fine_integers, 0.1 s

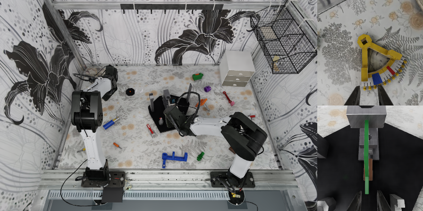R 323 -31 49, 67 16 -72, 23 -97 0, 24. L 463 369 52, 28 44 -85, 85 -52 2, 24. Camera -125 39 903, 52 1 -86, 0 -100 -1
32338,-3092,4860,-28148,-3296,-11290,2441,46326,36894,5167,-24424,-13762,-7000,2412

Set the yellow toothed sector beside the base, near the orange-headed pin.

32347,-3096,4846,-28146,-3296,-11291,2405,46145,37592,5282,-24156,-13627,-7002,2548
